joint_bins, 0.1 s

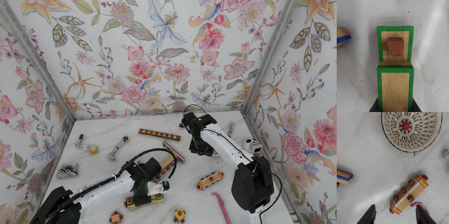R joints 22 111 102 -79 15 46, 361 -202 142, 12 -23 -97, -41 -90 17, 49. L joints -46 100 68 -57 2 33, 210 79 50, 0 -3 -100, -98 -18 1, 31. Camera -60 -28 866, 70 -3 -72, -6 -100 -2

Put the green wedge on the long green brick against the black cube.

126 132 131 132 120 113 158 128 127 127 128 128 128 126
